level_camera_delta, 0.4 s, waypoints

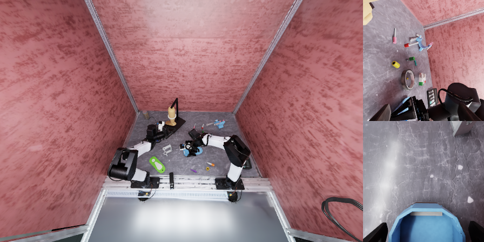R 56 833 362, -51 85 -11, -22 -1 98, 88. L -64 696 473, 84 22 49, 33 -93 -14, 74. Camera 873, 1 77 64, 100 -1 0

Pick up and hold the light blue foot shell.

R506509500501503497501 L500500500500500500499
